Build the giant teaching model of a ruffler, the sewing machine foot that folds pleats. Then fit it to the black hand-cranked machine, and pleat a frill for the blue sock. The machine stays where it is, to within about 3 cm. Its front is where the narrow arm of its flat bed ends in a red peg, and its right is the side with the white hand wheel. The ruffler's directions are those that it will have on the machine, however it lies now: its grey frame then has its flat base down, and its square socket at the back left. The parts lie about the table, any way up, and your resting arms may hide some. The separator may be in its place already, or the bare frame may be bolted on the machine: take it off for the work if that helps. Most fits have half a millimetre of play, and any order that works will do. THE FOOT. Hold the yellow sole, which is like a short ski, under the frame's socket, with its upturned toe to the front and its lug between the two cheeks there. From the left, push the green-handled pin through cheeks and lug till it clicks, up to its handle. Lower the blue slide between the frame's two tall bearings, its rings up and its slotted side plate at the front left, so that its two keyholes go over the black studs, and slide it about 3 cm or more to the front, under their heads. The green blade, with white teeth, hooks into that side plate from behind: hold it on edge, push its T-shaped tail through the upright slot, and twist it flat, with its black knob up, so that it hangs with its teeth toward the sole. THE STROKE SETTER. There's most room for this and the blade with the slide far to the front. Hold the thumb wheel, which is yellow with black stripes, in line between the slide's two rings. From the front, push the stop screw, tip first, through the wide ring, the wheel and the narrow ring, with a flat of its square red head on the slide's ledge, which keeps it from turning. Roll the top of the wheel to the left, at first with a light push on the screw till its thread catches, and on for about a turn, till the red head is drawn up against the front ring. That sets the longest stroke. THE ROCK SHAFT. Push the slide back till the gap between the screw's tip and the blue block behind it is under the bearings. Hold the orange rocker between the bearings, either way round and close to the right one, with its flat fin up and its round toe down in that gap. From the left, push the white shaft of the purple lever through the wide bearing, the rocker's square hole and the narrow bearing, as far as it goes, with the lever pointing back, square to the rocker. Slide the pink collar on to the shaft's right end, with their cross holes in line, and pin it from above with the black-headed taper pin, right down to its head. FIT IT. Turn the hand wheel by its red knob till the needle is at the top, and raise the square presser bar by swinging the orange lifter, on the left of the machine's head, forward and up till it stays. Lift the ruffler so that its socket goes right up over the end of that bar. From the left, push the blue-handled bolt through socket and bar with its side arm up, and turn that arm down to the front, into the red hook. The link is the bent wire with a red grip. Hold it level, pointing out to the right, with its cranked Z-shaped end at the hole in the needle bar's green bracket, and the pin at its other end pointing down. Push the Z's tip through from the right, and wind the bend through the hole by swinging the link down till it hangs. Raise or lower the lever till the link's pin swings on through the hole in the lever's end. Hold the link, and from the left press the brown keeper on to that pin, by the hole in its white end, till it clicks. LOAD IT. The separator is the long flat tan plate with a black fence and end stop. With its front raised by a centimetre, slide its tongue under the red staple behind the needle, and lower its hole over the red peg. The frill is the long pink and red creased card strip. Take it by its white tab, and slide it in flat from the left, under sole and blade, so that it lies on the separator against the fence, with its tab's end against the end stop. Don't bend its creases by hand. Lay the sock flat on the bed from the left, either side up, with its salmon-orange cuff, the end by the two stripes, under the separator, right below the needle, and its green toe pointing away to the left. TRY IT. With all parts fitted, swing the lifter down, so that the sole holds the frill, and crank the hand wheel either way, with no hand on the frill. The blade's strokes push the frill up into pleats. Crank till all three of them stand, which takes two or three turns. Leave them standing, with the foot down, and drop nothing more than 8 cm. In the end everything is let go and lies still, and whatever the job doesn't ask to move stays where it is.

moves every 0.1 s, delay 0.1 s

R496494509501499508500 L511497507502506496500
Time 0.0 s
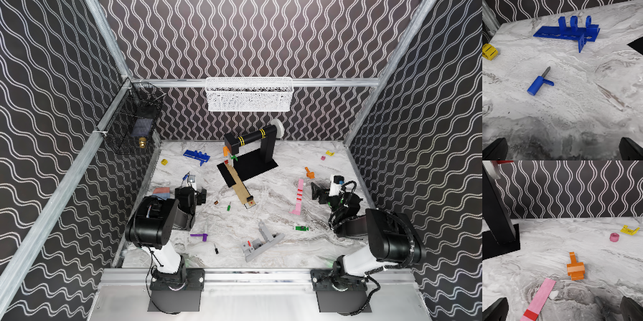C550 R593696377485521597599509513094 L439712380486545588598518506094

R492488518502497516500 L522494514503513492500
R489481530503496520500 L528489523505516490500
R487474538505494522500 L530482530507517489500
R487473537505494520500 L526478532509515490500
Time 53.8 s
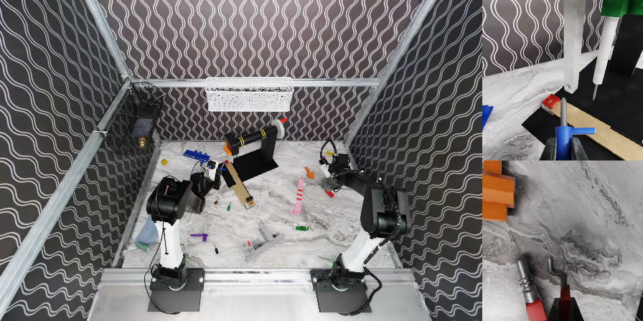C550 R610713388523586545587461529006 L474704400544522587589500455013

R470462526519485491495 L502485501504499498490
R473463523518486492495 L500484503505499498490
R468461523519485493495 L500485502505499498490
R467458523520485493495 L500485502505499498490
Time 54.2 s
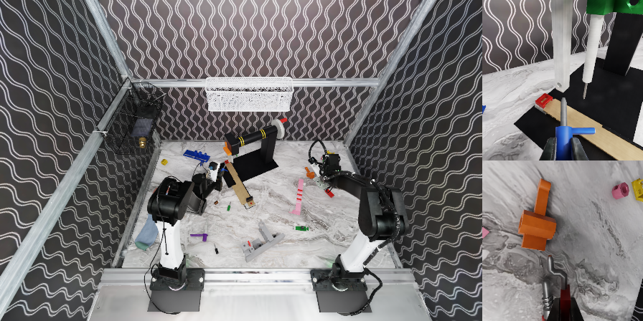C550 R601710393521581555579453539006 L475704399545522587589499454013

R469459520519487493495 L500486502504499498490
R465457519520486493495 L500487502504499499490
R463455518521486493495 L501490502503500499490
R466456516521487494495 L501494501
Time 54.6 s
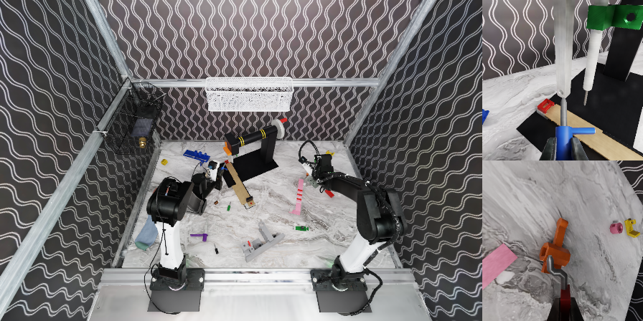C550 R590706396517574565570445545006 L475701400544519588589500455013

R463454517522486495495
R462453517523485495495
R464453516522486496495
R461452517522484496495
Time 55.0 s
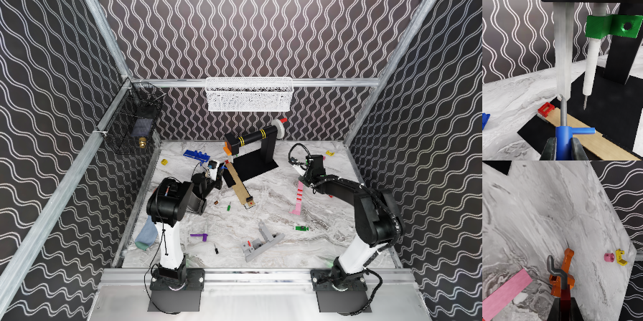C550 R579702398510567574559436550006 L475700400544518588589500455013

R460451518523484497495
R464453517522485498495
R460455519521484498495
R458458520521482498495
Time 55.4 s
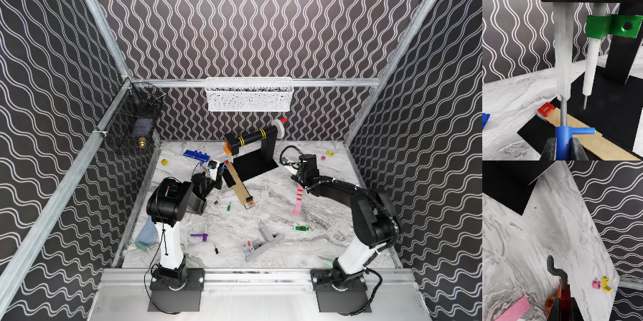C550 R568696402502558582548428550006 L475700400544518588589500455013

R461462520519483498495
R457462523521482498495
R455459527522481498495
R459457525522483499495
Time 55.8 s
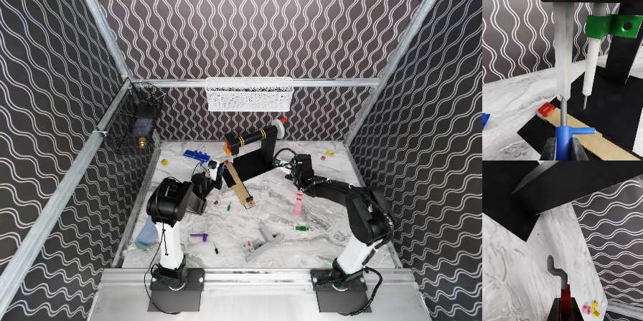C550 R558695405492551586537421550006 L475700400544518588589500455013

R456455524524482499495
R453453523525482498495
R459456520523484499495
R456455518525483499495
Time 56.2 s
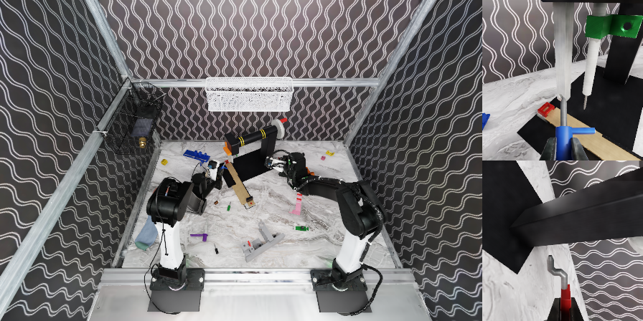C550 R547692410481542589525415546006 L475700400544518588589500455013

R454453516526482498495
R461455513524485499495
R457453511526484499495
R454452509528483498495
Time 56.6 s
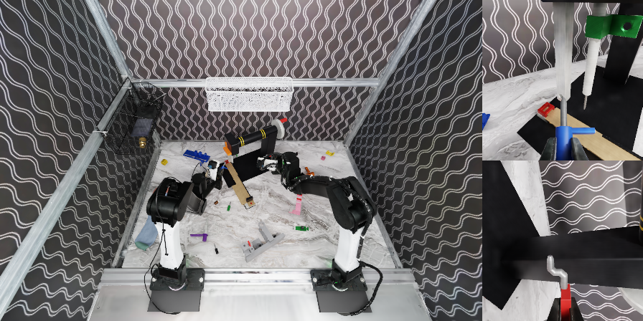C550 R537691414470533590514409538006 L475700400544518588589500455013

R449451508531481498495
R446451505532480497495
R448451500533481497495
R453449498532483498495
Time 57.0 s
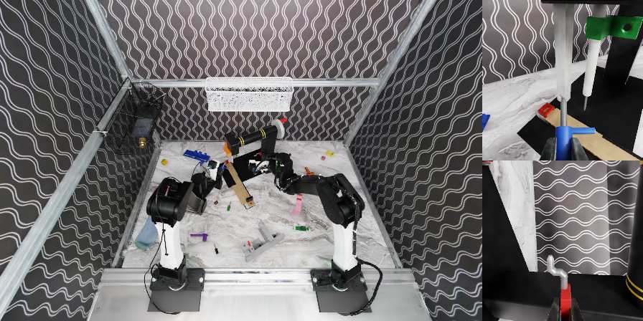C550 R524689416457521588502403524006 L475700400544518588589500455013

R463450496529486500495
R471458496523490502495
R477464497518493503495
R482468498514494504495
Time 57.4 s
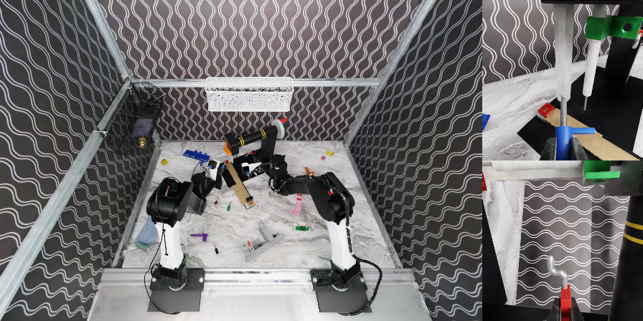C550 R515687416448511585496401511006 L475700400544518588589500455013

R485469497512496505495
R488467496511497505495
R487465495511498506495
R486465495511498506495
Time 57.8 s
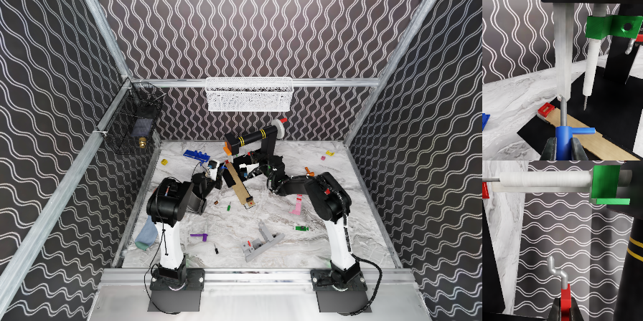C550 R511688416446510584494401508006 L475700400544518588589500455013

R486465495511499506495
R490466497511499506495
R491467497511499506495
R491467497511498506495
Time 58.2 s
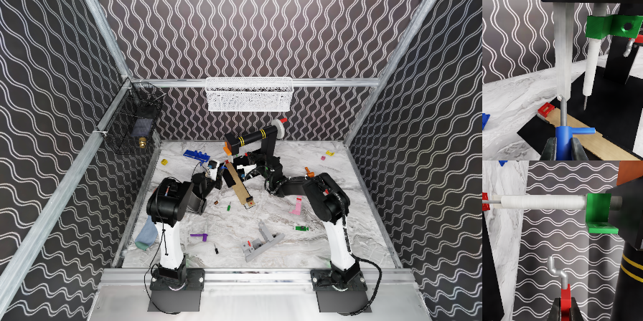C550 R508688414445510583494400508006 L475700400544518588589500455013

R491467497511498506495
R492466498511498506495
R494466499511499506495
R495466499511499506495
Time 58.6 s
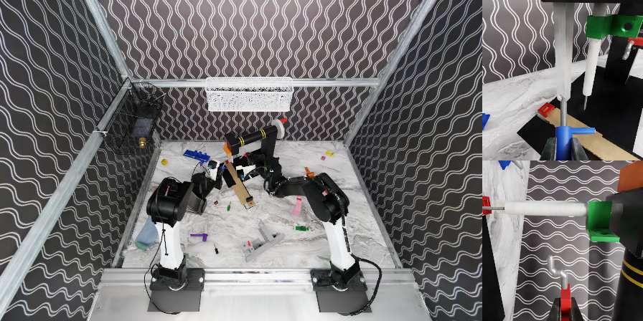C550 R507688414444510583494400508006 L475700400544518588589500455013

R495466499510499506495
R495466499510499506495
R496468499510499506495
R497473499508499505495
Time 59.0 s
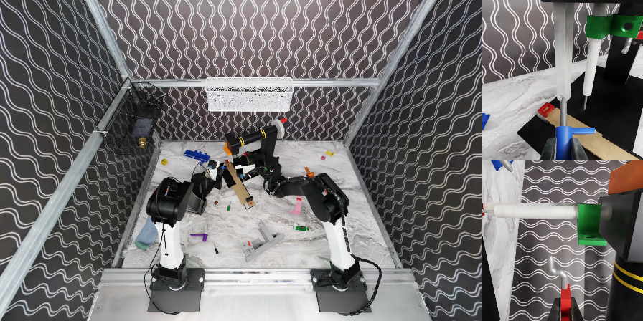C550 R506685414444506583496400505006 L475700400544518588589500455013

R499480499506500503495
R500486499504500502495
R500490499
R501493499
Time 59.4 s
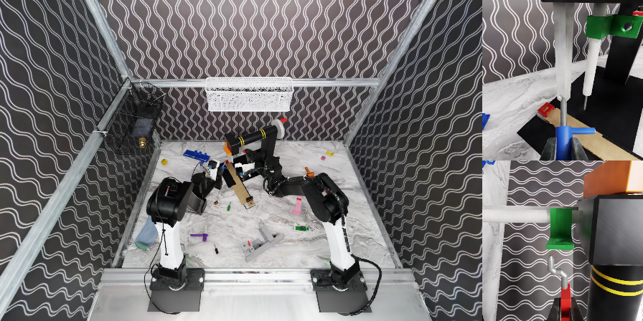C550 R505681414444500583499400499006 L475700400544518588589500455013

R501495499
R501496500
R501496499
R501496499
R501496500
R501496500
R501497500
hold
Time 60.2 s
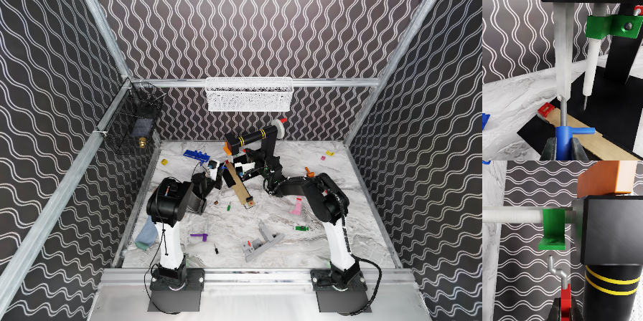C550 R505680414444499583499400498006 L475700400544518588589500455013

hold
R500502500
R500503500
R500503500
R500503500
R500502500
R500502500
R500502500
R500502500
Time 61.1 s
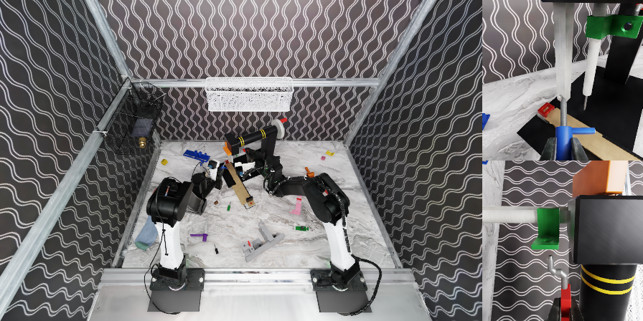C550 R505679414444498583500400498006 L475700400544518588589500455013

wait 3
R498500499
R496500499500499501495
R496500499
R496500499
R495500498
R494500498
R493500497
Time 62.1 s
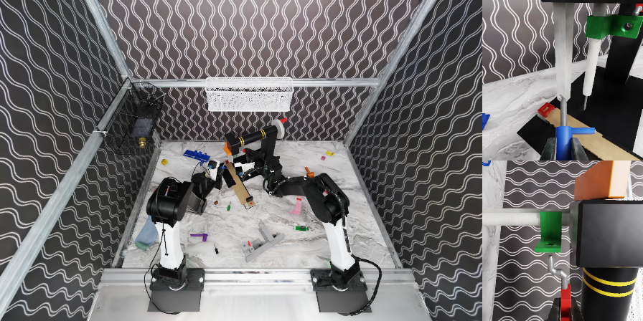C550 R505680413443499582499400498006 L475700400544518588589500455013

R493500498
R496500500
R498500501
R498500501
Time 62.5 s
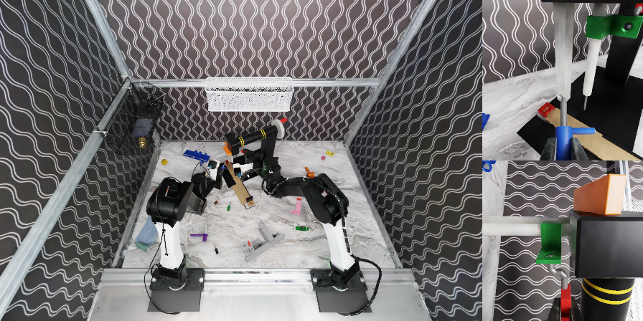C550 R503680412443499582499400498006 L475700400544518588589500455013

R498500501
R498500501
R498500501
R498500501
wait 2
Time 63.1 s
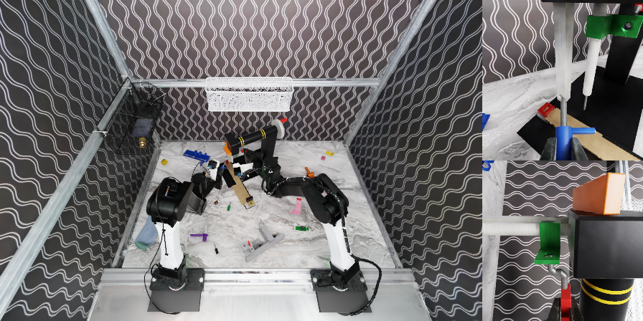C550 R503679412443499582499400498006 L475700400544518588589500455013

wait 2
R500500502500501501495
R502500503
R501499501
R499499498
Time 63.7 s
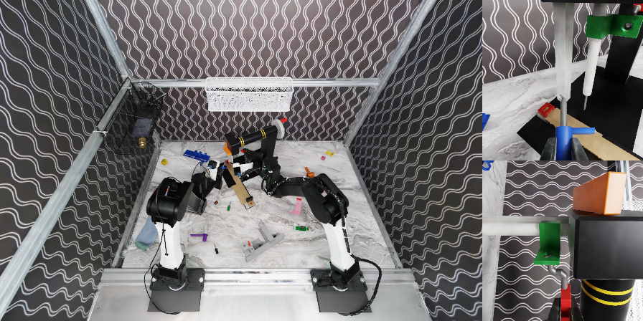C550 R503679412444499583499400499006 L475700400544518588589500455013

R499500499
R498501500
R498500499
R498499499
R498499499
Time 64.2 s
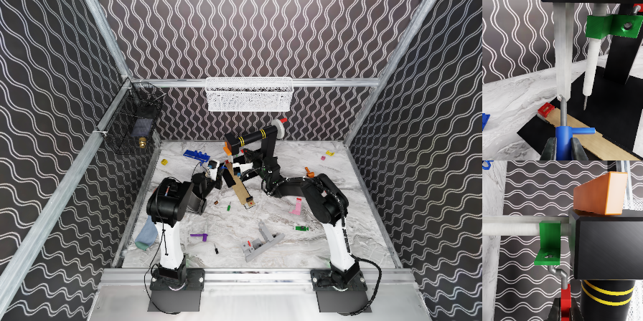C550 R503679412444500583499400499006 L475700400544518588589500455013

R498500499
R498500499
R497499499
R498499499
R498499499
hold
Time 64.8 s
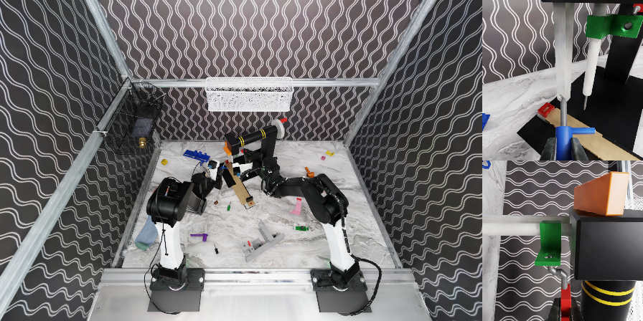C550 R503679412445500583499400499006 L475700400544518588589500455013

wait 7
R500499500499500504495
R501498501498502507495
R499498500496501511495
R497498498495501514495
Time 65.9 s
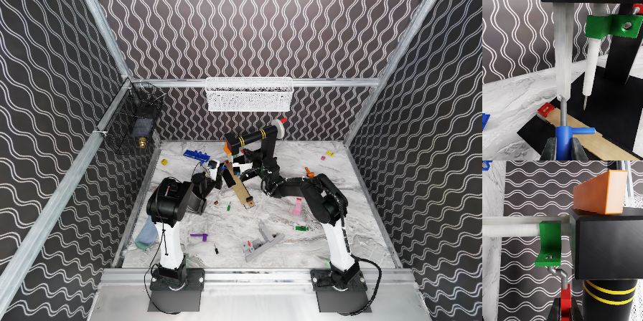C550 R503680413445499584503400501006 L475700400544518588589500455013

R496499498494500517495
R497499498494500518495
R497499498493499519495
R497498497493499519495
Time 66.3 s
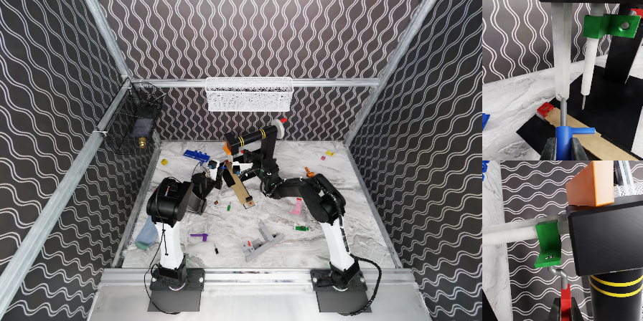C550 R503681413447498585516402508006 L475700400544518588589500455013

R497498497493499519495
R497499497493499519495
R497498496493499519495
R496498496493499519495
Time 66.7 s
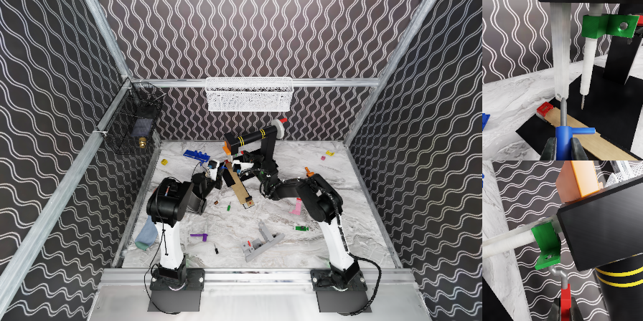C550 R503683413447496585532407516006 L475700400544518588589500455013

R496498496493499519495
R496497495493499520495
R496497495493499520495
R495497495493499520495
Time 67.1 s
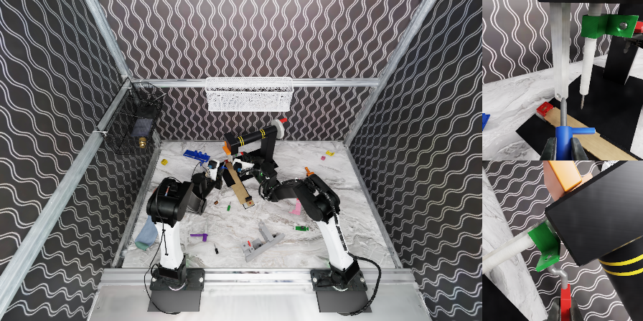C550 R502685413449495586547415523006 L475700400544518588589500455013

R495496495493499519495
R495496496494498519495
R495496496494498519495
R494495496494498519495
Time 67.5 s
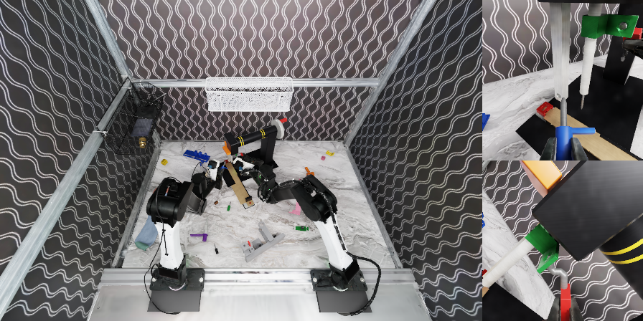C550 R501687412451493587561426529006 L475700400544518588589500455013

R495496496493498519495
R494495496492498521495
R494496496491498523495
R493497495490497525495
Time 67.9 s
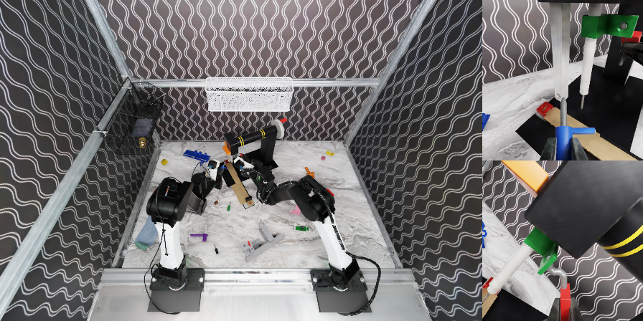C550 R501688412452492587568433531006 L475700400544518588589500455013

R492497495489497527495
R491497495489497527495
R492495495491497523495
R492494496493497521495
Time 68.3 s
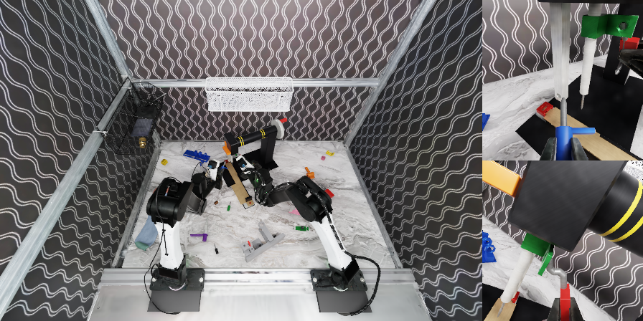C550 R500690411454491589581456537006 L475700400544518588589500455013

R492494496494497519495
R493493496494498519495
R493493495494498518495
R493493495494498518495
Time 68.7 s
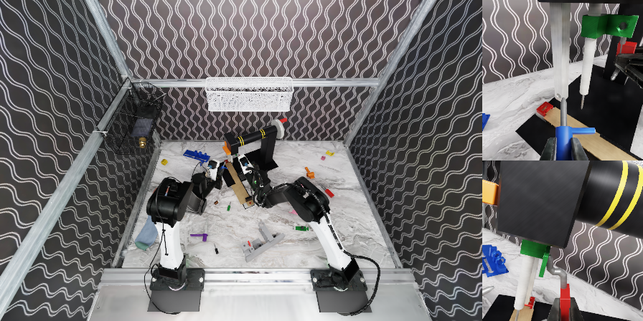C550 R498691411456491589588475541006 L475700400544518588589500455013

R493492495497498513495
R493492495499498509495
R494492496501498505495
R494496496
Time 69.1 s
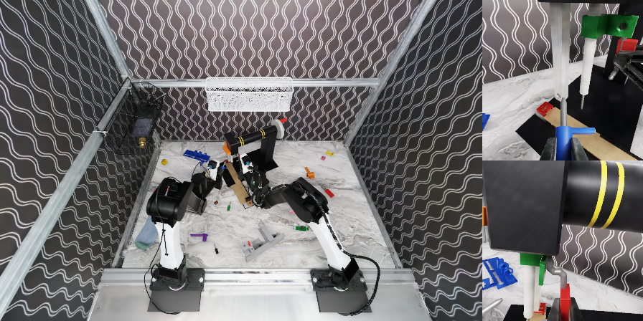C550 R497689410458488590591489541006 L475700400544518588589500455013

R495502496500497498495
R495502496500498498495
R496502496500498498495
R496502496500498498495
R496502496500498498495
R496502496500498498495
R496502497500498498495
R496502497500498498495
R496502497
R496502497
R496502497
R496502497
R497502497
R497502497
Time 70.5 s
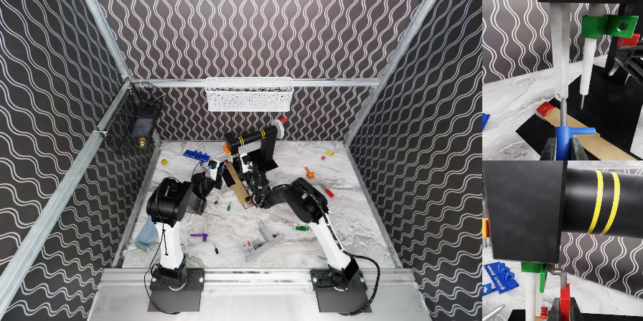C550 R497688410458487590591490541006 L475700400544518588589500455013

R497502497
R499500499501498499495
R502498500502497500495
R505499502503497498495
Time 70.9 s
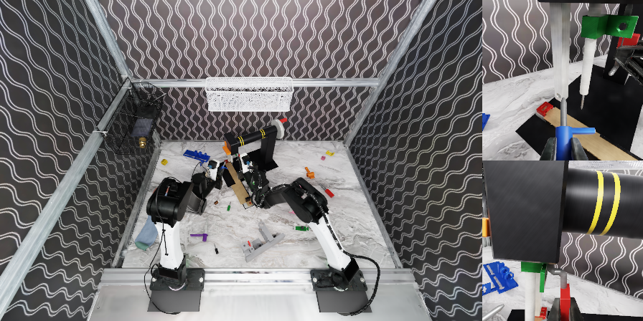C550 R497688410458487590591489541006 L475700400544518588589500455013

R508501504505497495495
R509502505507499489495
R510503506508500485495
R511503507509501481495
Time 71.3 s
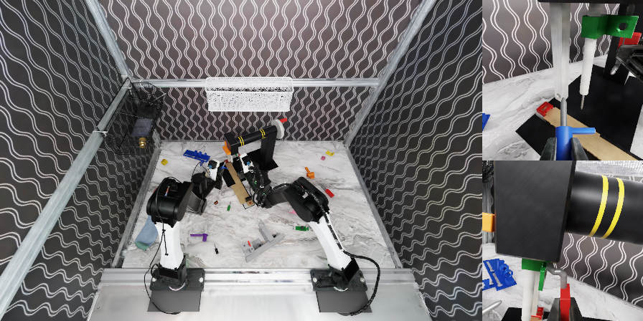C550 R498688410454486588588481543006 L475700400544518588589500455013

R512503507510501479495
R512503507510502477495
R512503507509502476495
R512503507508503476495
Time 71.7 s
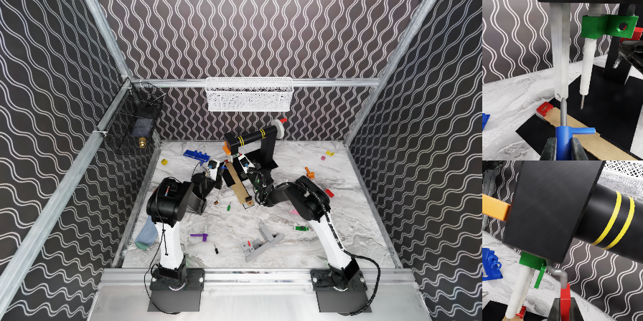C550 R499687411451483586583460540006 L475700400544518588589500455013

R513503507507503475495
R513504507507503475495
R513504508506503474495
R513505508506504474495
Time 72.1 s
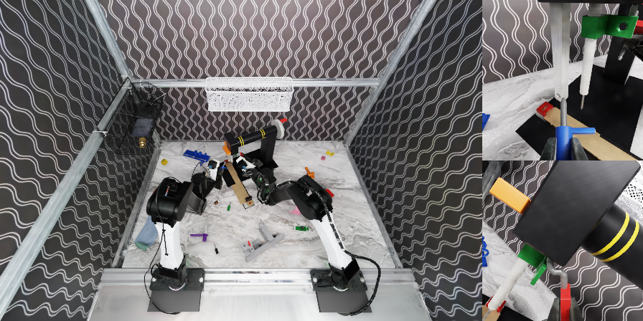C550 R501685411448483584572439532006 L475700400544518588589500455013

R513505509505504474495
R513506509505504474495
R513506509504504474495
R514506510504505474495
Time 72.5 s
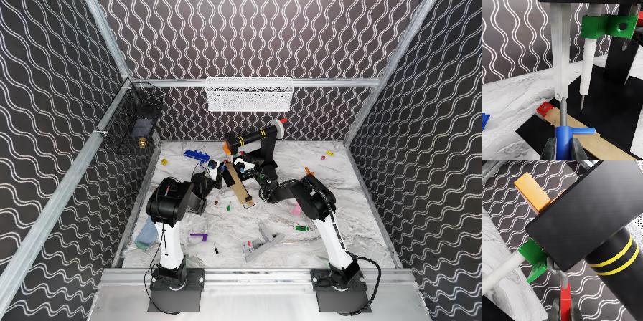C550 R501683412445484582557421523006 L475700400544518588589500455013

R515507510504506474495
R516508510503506474495
R516507510503506475495
R516507510502506476495
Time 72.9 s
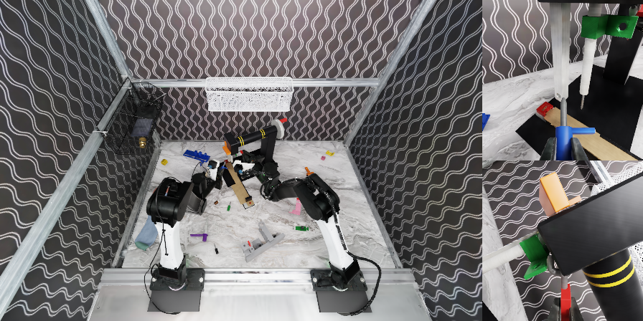C550 R502681412443487581538409512006 L475700400544518588589500455013

R516507510502506477495
R515507510502506478495
R515507510502506479495
R515507510502506479495
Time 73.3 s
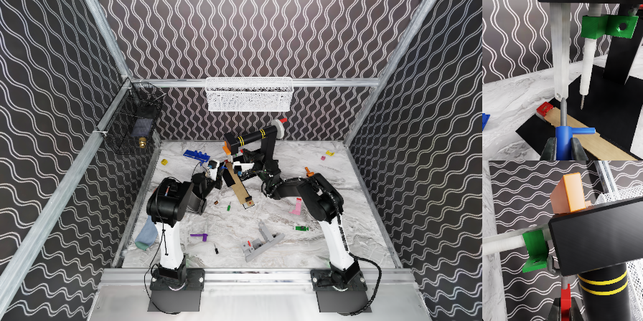C550 R502679412442490581522403504006 L475700400544518588589500455013

R515507510502506479495
R515506510500506484495
R515504510497505489495
R514506510495505493495
